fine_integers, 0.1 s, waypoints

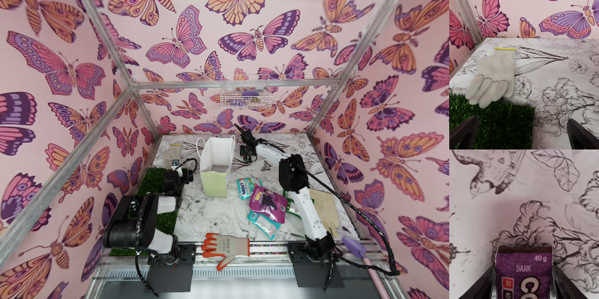R 565 -79 14, 52 1 -85, 0 -100 -1, 60. L 383 321 89, 91 12 -39, 11 -99 -6, 93. Camera -52 71 797, 63 0 -77, -1 -100 -1
56513,-7942,1442,-30171,44,-8472,5961,38274,32114,8906,-25292,-906,-16736,9320

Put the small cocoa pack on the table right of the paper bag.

56454,-8103,840,-30449,311,-8320,7536,38278,32115,8911,-25291,-906,-16738,9320
